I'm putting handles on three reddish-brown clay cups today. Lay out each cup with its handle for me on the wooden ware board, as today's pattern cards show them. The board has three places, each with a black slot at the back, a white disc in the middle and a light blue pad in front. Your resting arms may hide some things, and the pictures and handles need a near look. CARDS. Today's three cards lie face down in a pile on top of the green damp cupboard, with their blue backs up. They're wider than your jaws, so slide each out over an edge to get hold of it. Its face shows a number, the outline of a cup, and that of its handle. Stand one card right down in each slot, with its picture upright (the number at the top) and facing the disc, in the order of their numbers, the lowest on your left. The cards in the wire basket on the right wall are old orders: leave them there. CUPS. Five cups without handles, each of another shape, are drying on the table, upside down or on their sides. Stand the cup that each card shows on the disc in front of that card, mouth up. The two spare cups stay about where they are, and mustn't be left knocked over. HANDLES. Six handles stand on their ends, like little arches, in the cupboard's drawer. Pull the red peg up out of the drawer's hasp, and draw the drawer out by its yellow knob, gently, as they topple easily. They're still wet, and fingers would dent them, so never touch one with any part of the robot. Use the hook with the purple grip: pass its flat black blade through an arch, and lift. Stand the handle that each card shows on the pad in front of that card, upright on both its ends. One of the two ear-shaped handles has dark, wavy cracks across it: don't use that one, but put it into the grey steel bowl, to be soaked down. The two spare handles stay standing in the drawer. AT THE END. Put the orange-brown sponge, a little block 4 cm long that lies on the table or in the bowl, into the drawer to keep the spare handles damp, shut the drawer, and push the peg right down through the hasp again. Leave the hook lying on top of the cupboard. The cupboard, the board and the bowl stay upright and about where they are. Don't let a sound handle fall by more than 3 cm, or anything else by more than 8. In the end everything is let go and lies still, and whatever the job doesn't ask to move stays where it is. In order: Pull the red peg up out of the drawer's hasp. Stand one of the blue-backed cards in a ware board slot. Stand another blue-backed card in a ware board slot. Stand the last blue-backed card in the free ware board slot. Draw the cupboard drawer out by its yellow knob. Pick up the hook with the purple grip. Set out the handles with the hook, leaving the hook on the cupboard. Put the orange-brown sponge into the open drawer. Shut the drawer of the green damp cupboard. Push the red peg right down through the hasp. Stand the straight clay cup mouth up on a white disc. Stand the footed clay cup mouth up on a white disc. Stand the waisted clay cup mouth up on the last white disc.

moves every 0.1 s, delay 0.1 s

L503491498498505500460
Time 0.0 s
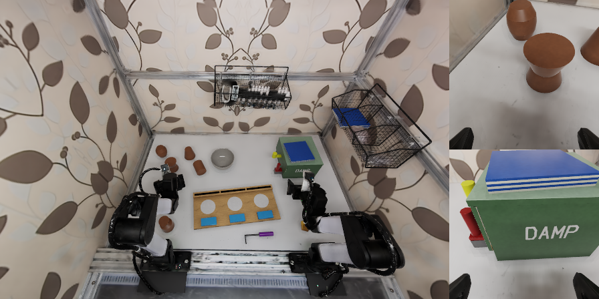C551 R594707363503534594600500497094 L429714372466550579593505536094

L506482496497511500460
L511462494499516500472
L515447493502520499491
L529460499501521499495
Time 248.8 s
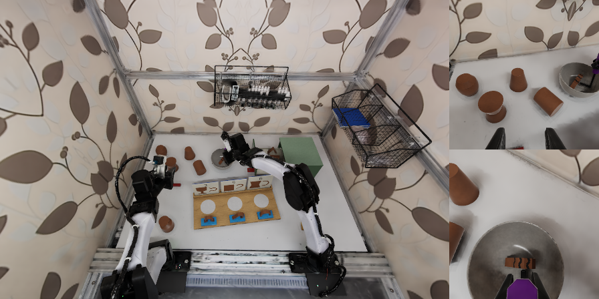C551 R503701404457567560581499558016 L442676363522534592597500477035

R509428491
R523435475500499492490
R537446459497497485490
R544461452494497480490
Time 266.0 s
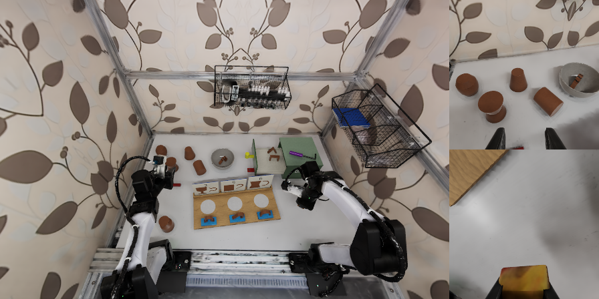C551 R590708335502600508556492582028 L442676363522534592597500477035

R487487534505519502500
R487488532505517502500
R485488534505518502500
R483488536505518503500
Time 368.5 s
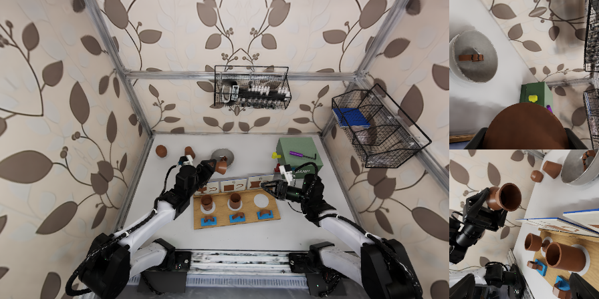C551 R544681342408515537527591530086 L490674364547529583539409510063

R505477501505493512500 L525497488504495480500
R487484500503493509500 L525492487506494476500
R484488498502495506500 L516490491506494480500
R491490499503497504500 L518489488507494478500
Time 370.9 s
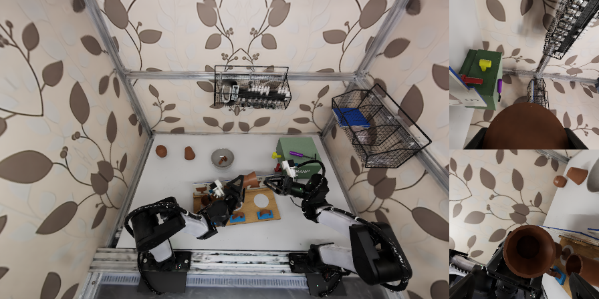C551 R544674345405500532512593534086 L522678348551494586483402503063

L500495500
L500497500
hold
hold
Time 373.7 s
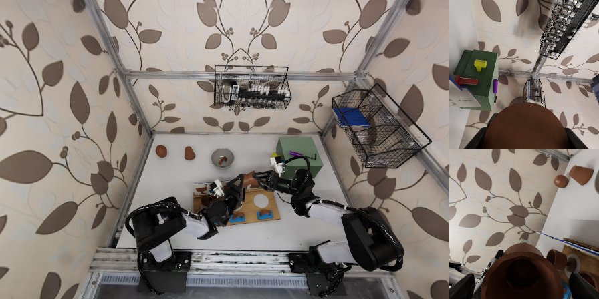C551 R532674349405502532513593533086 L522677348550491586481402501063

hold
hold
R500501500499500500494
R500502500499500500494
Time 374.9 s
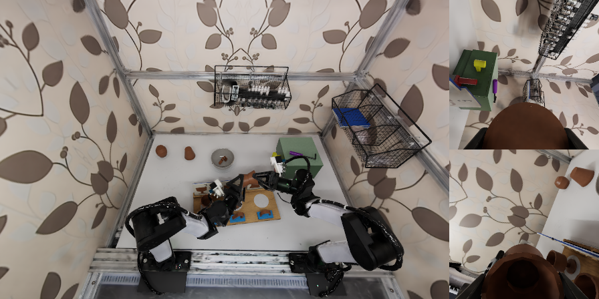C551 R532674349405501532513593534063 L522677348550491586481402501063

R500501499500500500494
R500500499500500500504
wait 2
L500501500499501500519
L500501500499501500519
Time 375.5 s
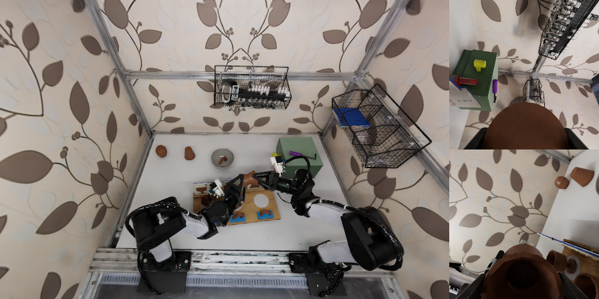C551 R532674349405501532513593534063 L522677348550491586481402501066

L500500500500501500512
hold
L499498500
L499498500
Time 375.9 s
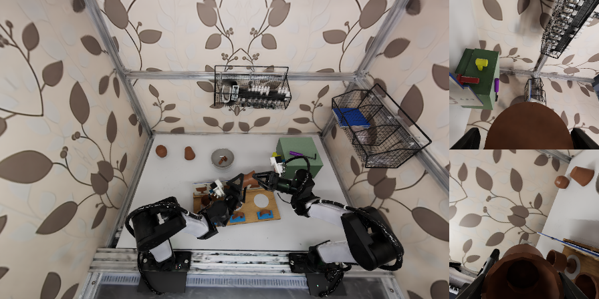C551 R532674349405501532513593534063 L523677348551492586481402502081

L499498499
L499498499
L492497494501499499500
L485496489501498499500
R505502500500501495500 L479497481501497499500
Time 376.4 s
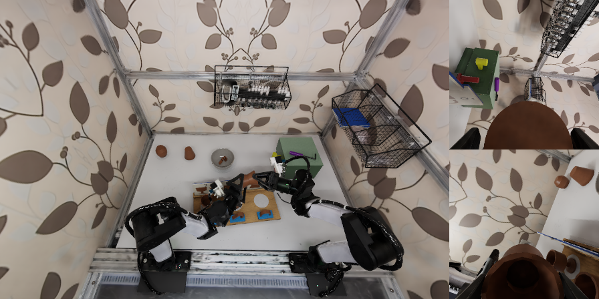C551 R532674349405501532513593534063 L522677347551492586482402502081

R510505500499502491500 L477498476501497498500
R512506499500502484500 L482502475500497499500
R512507499501501479500 L486506476500498500500
R512506500503500476500 L491504486
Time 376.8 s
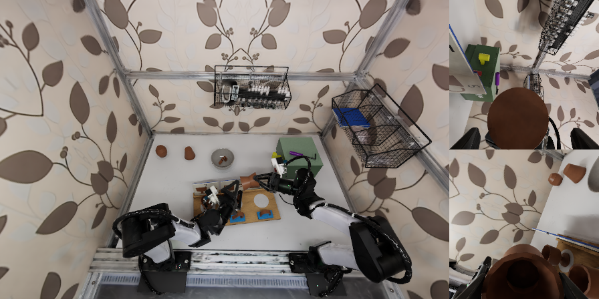C551 R534675347406509533521592534063 L517677339552492585480402503081

R512508499503500474500 L492502495500497501500
R511512495502499472500 L493499501501496500500
R509514492502498472500 L493499501501496501500
R509520494500498471500 L494501501501497501500
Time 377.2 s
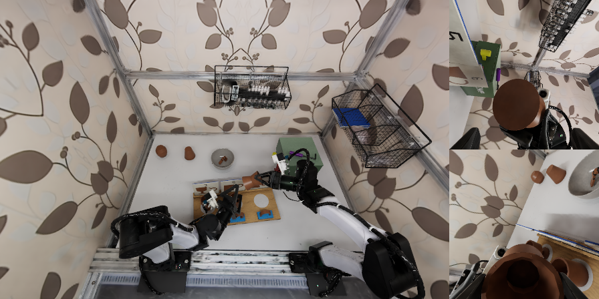C551 R537673348410528535541582539063 L517678336552491585479402503081

R510526496499498470500 L495502501500497502500
R512525497499498471500 L496502501
R514523498500499471500 L497501500
R515520497501499471500 L498502501
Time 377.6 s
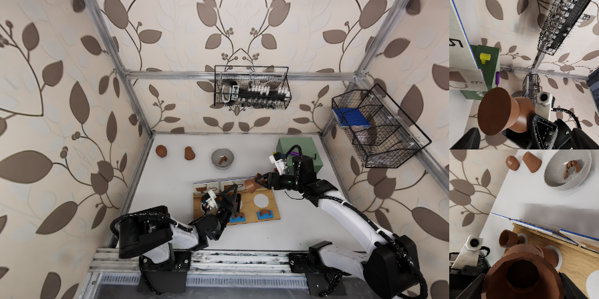C551 R539678347421550535561568541063 L516678336550491586480402502081

R514517497503498472500 L499502500
R515516498503498472500 L501503500
R516517499503499472500 L501503500
R516518500503499472500 L501502500
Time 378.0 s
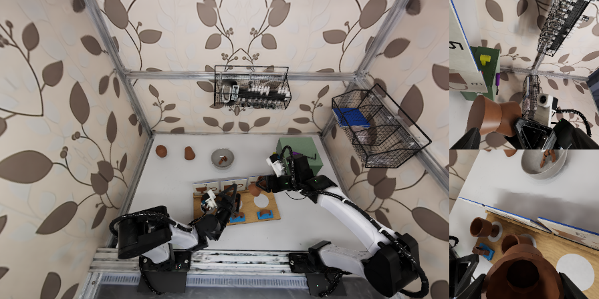C551 R542682346436568536576548544063 L515678336550492586480402502081

R516518501504500473500
R516519502504500473500
R516519503504500473500
R516525501503501473500
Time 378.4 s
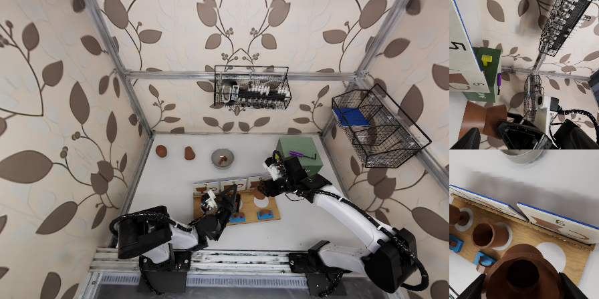C551 R545688345455580538585525547063 L515678336550492586481402502081

R517531499502501473500
R510535502503501481500
R505539505503501488500
R503531507503501493500
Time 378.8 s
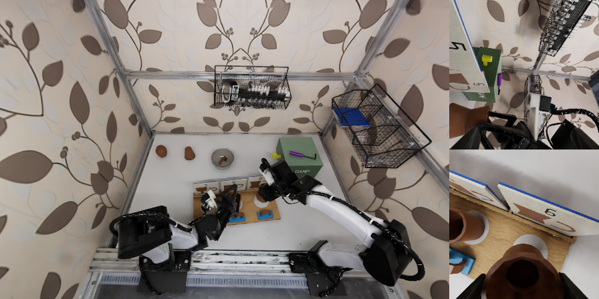C551 R548696344472587541587505548063 L515678336550492586481402502081

R499523509503500497500
R497517509504500500500
R497518507
R498519504
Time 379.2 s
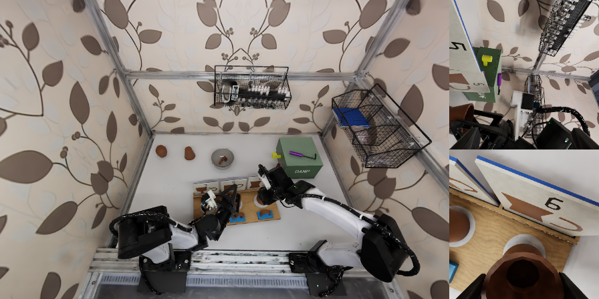C551 R548704345475587543588501548063 L515678336550492586481402502081

R498512504
R498510504
R498510504
R498513503
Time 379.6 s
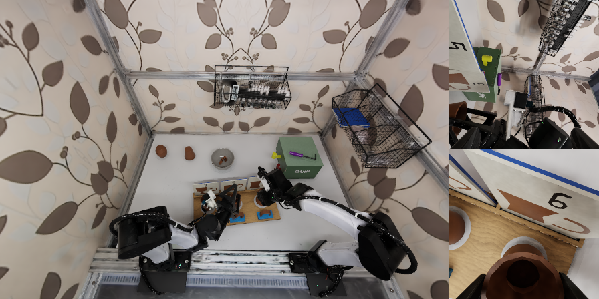C551 R548707345475586544588501548063 L515678336550492586481402502081

R499515503
R499515502
R499513502
R500509502
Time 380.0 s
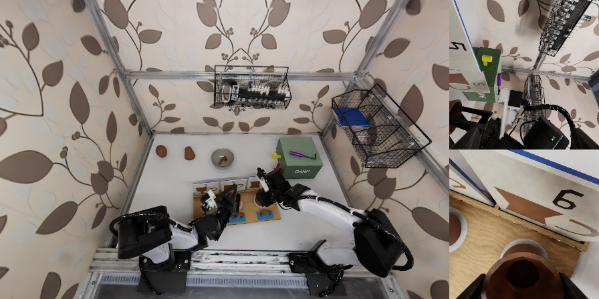C551 R547710346475586544588501548063 L515678336550492586481402502081

R500507502
R500505501
R500506500
R501506500
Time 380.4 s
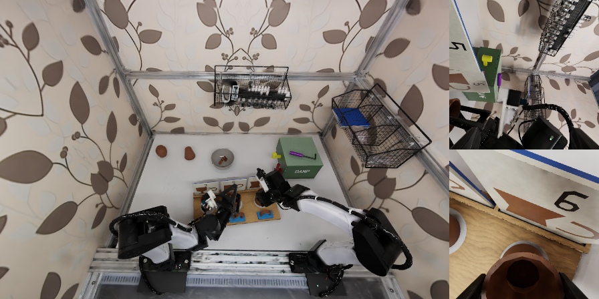C551 R547711346475586544588501548063 L515678336550492586481402502081

R501506500
R501506500
R501503500
hold
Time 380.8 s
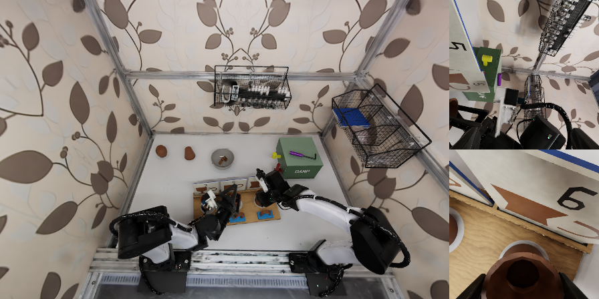C551 R547712346475587544588501548063 L515678336550492586481402502081

hold
hold
R501501500499500499518 L495507501500502508500
R501501500499500499518 L489515503500504516500
R501501500500500500512 L475516502500504524500
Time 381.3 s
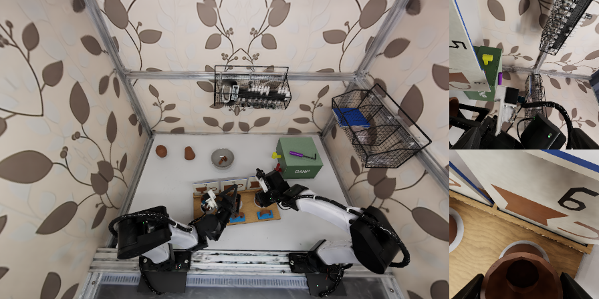C551 R547712346476587543588501548074 L515678336551493586483402502081

L463518501500504529500
R500498500 L472518498500504525500
R502487496500501501500 L471522497499505527500
R505476492499503501500 L470528497498505530500
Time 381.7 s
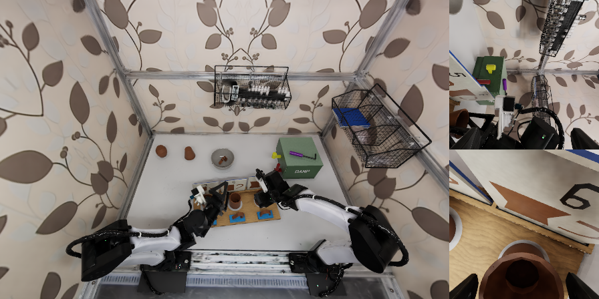C551 R547713346476587543587500548080 L505675337553497585497400499081

R507469490499504501500 L463524497498505529500
R510453485499503501500 L459509496501506527500
R513445477 L458506495501507530500
R516445474497499500500 L461505494502508529500
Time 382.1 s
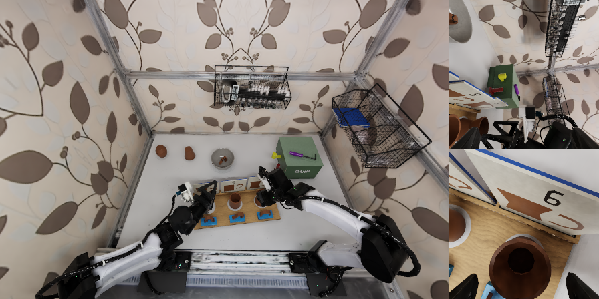C551 R549703344476586544588501547080 L490673338553503585514401495081

R518451475496497499500 L469502491502510526500
R519460476494496499500 L477508490500512525500
R515477480493496498500 L490513489498512519500
R524484480494496499500 L489504489501511517500
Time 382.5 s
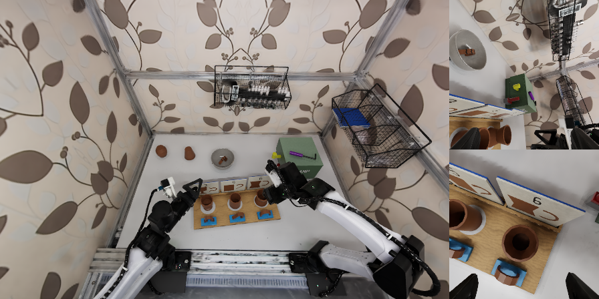C551 R553686340474585545587501548080 L475670339551510585534406490081

R532487480496496500500 L486496490504511517500
R539484480498496501500 L474487493508508517500
R537487484500497500500 L471486496508507518500
R532493489499497499500 L475491497507509518500
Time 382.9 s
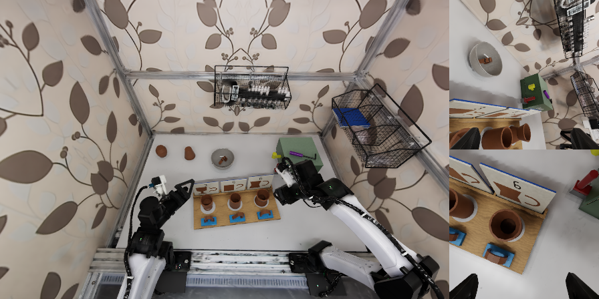C551 R564681337475586545588501547080 L465670339550516585547413489081

R526498493498498498500 L479496498504510516500
R518500494498497499500 L489498498503511513500
R507498493499496500500 L493495497504509511500
R499497493499496501500 L494493497505506510500
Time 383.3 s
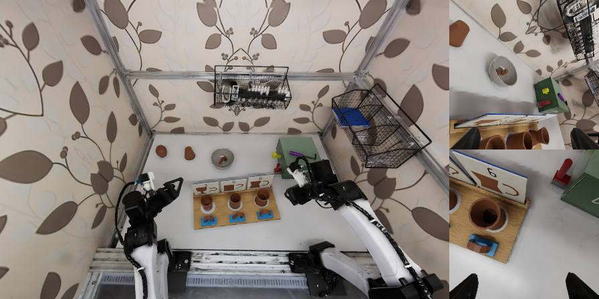C551 R574681336479587545589499545080 L455669340548521585558420487081

R496497494499496502500 L490493499506502509500
R497498495499497502500 L489494501505500508500
R497497495499498502500 L491495501503500507500
R497497495 L492495501503500506500
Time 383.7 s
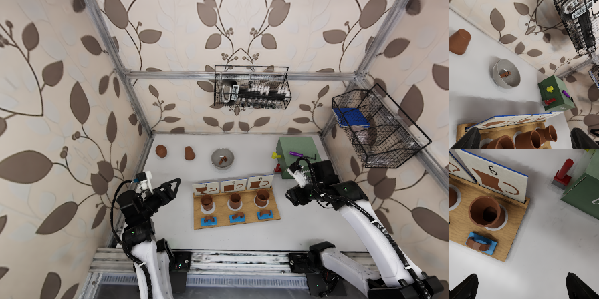C551 R574681336478587544588498548080 L452668340547521586564425484081

R497497496 L491494501503500505500
R498497497 L491495501502500505500
R499497499 L492495502502499504500
R499497500 L494495501502500504500
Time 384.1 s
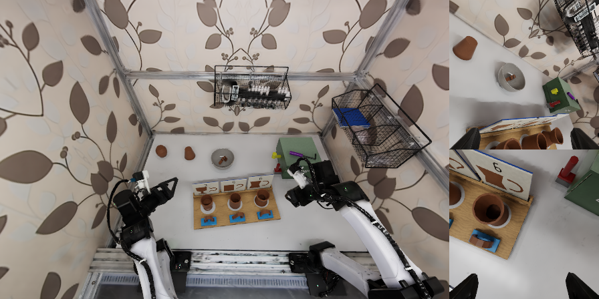C551 R574681334476587543587500548080 L449668341544522587567427484081

R499498501 L497496500502500503500
L498496500502501503500
L500496500
L499496500
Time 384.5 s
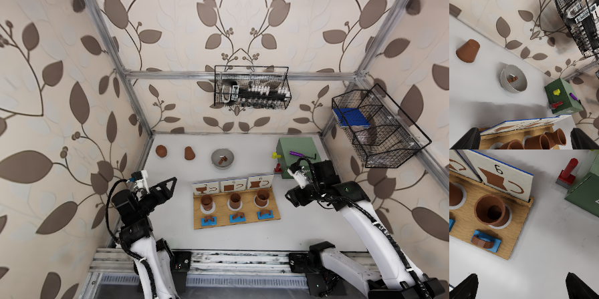C551 R573680334476587544587500549080 L448668341544522587568429484081

L499496500
L499497500
L500498500
hold
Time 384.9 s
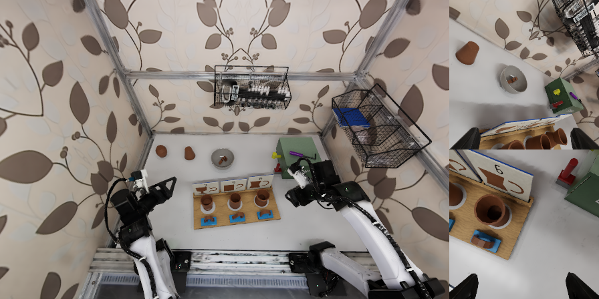C551 R573680334476587544587500549080 L447667341544521587569430482081

hold
hold
hold
hold
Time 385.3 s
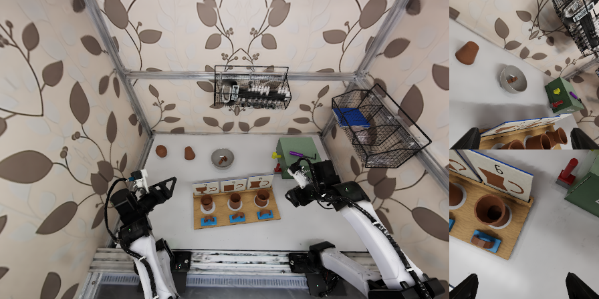C551 R573680334476587544587500549080 L447667341544521587569430482081

hold
hold
hold
hold
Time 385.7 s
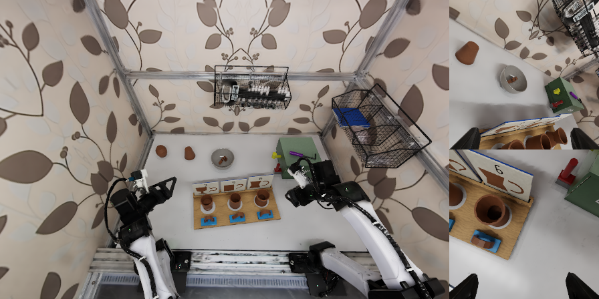C551 R573680334476587544587500548080 L447667341544521587569430482081

hold
hold
hold
hold
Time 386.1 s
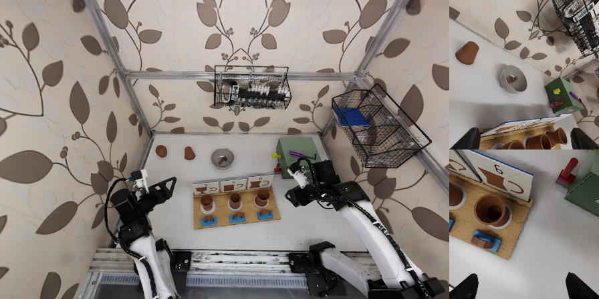C551 R573680334476587543588500548080 L447667341544521587569430482081

hold
hold
hold
hold
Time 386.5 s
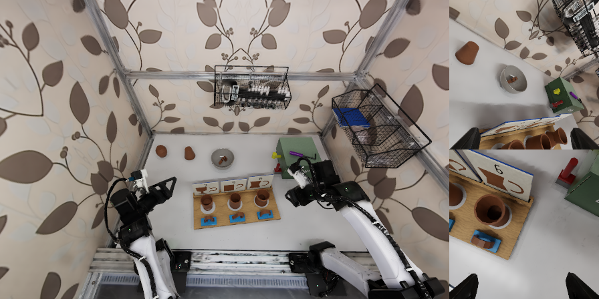C551 R573680334476587543588500548080 L447667341544521587569430482081

done
